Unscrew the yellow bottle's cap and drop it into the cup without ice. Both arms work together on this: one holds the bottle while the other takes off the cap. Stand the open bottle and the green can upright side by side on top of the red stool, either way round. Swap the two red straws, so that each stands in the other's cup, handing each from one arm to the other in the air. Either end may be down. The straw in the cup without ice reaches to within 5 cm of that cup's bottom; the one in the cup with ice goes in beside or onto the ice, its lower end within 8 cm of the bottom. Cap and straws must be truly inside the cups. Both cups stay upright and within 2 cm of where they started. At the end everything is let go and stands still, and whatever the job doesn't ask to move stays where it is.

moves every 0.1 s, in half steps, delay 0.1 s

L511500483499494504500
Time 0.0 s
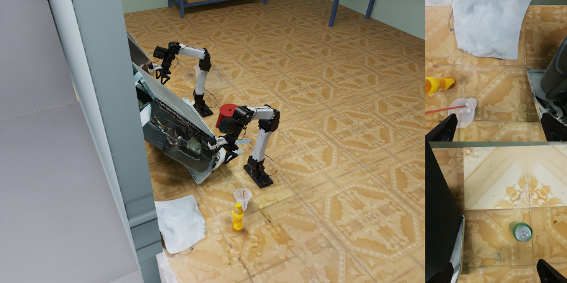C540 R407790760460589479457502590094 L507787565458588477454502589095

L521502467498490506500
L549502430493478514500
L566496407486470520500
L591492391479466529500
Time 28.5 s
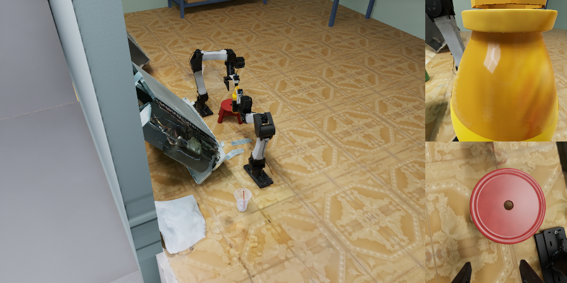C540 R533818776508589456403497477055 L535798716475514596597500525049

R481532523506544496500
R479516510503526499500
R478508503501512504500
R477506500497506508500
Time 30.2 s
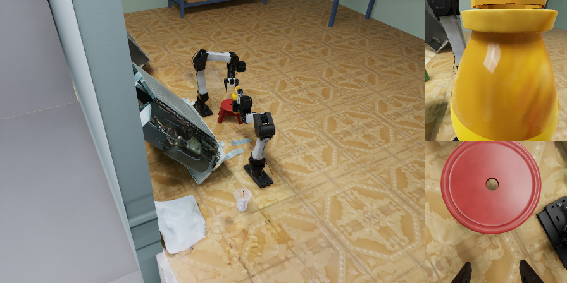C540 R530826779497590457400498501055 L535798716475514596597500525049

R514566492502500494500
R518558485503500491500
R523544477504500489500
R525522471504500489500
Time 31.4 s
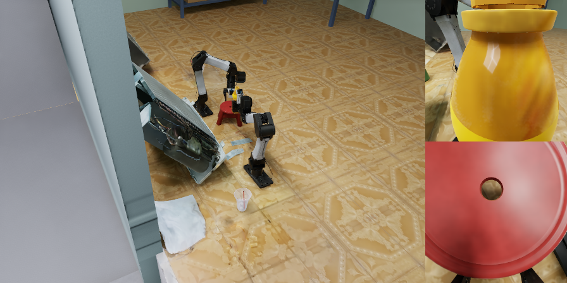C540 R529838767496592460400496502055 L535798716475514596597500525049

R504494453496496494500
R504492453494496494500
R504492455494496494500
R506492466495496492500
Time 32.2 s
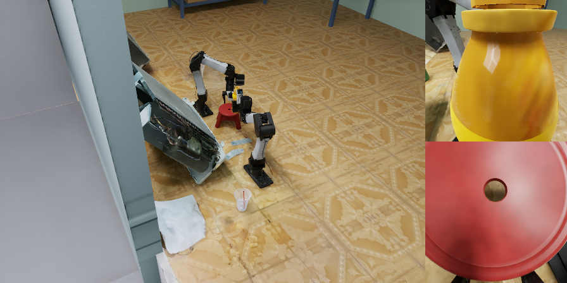C540 R527838759496592461400496500055 L535798716475514596597500525049

R515410518495502492500
R510408508495504492500
R501418503495506496500
R492452497494506500500
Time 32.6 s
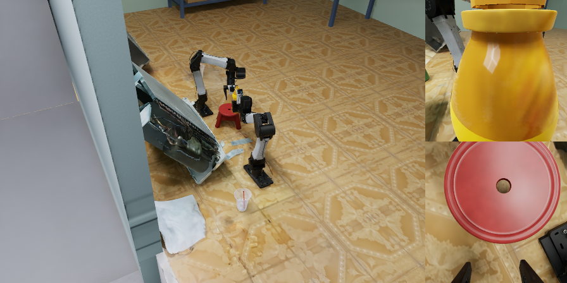C540 R530827763500592461400499499055 L535798716475514596597500525049

R494472494494504500500
R498486493494504498500
R505488493495502496500
R509488493496502494500
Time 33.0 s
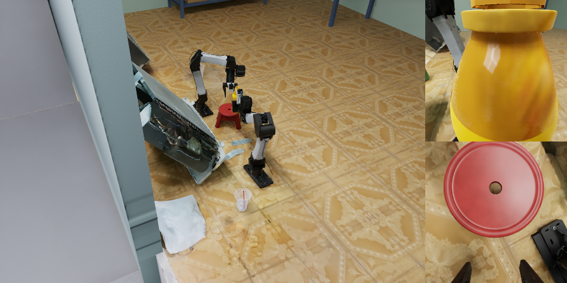C540 R528824763497592460400496500055 L535798716475514596597500525049

R509488493494502494500
R511488493496502494500
R508490495496502494500
R508494496
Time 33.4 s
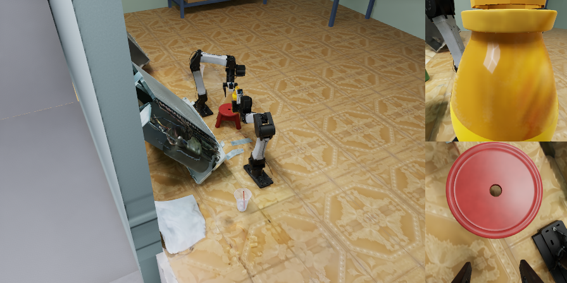C540 R528823763498591459400498501055 L535798716475514596597500525049

hold
hold
hold
hold
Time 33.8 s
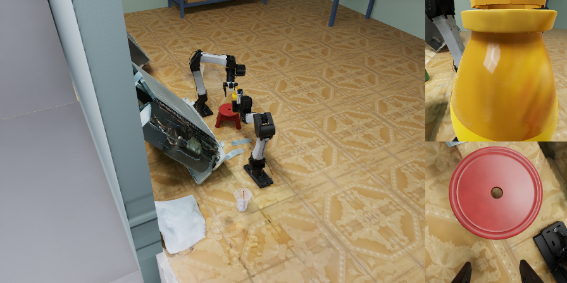C540 R528822762498591458400499501055 L535798716475514596597500525049

R497482497498490499500 L496502516
R493462491494482498500 L492502533
R480418480484462496500 L484504567
R465382468477446498500 L478494594
R443356445467442498500 L476490600508500501490
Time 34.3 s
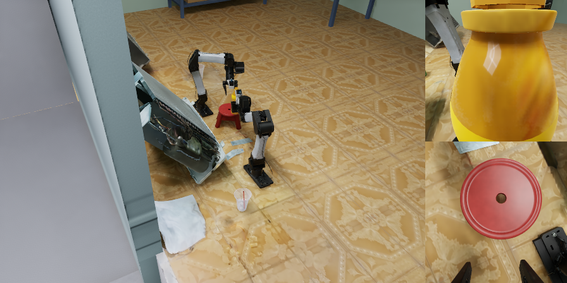C540 R529815761506589455400503492055 L534803721476519595597500525049

R427352426459444502500 L478490594512500502490
R405370404453462506500 L486504563514500503490
R396388394450478507500 L493516538514500503490
R381414395452498510500 L498518518514500503490
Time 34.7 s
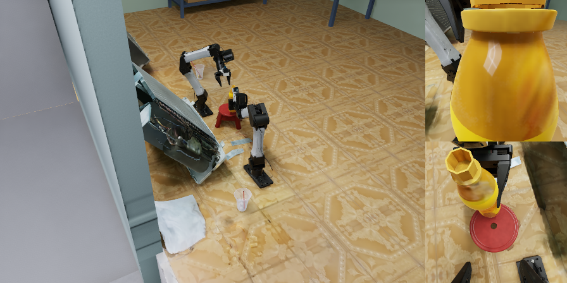C540 R517791749523578442404508472055 L530808734476520595597500525049

R379426400451512506500 L499516508514500503490
R373440417456526505505 L501516504510500502490
R372454430462534505505 L501516503508500501490
R372468453469540508507 L501506504508500501490
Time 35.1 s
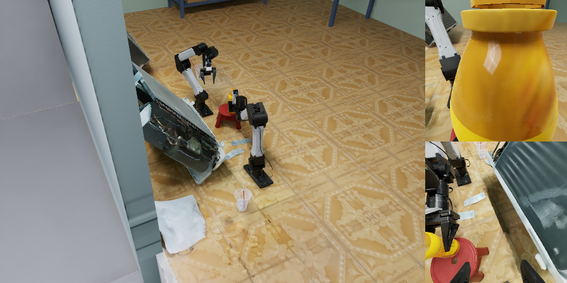C540 R489779734506562422400502494058 L530812735476517595597500525049

R371472468472544507505 L501506503
R377474493475544506507 L501506503504500501540
R378476507476548506505 L502506501502500501540
R390482526481548506508 L502508501502500501535
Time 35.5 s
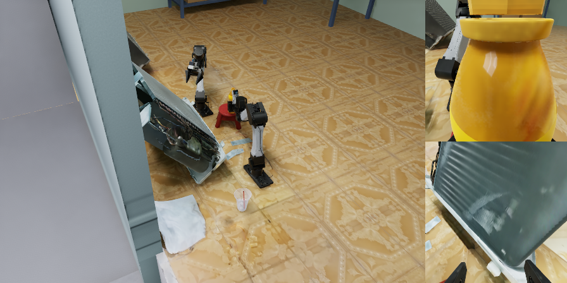C540 R460777734468554422407500538067 L530810735475513596597500525070

R395488536485550507506 L503528497492500497505
R404494554488552509509 L503538497489500496500
R408498565491556507506 L502540494487500495500
R416510580493560508509 L508536477487500495500
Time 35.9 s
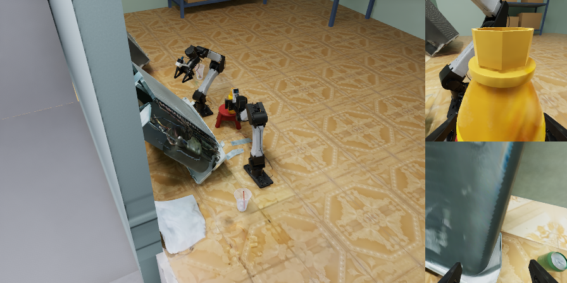C540 R439778747437551442432499573077 L530808735475508597597500525090

R421520588493564508506 L512528462489500496500
R426546599494564506509 L520508428491500497500
R428564604496564505506 L524476404
R432592592496554505506 L503452382496494499500
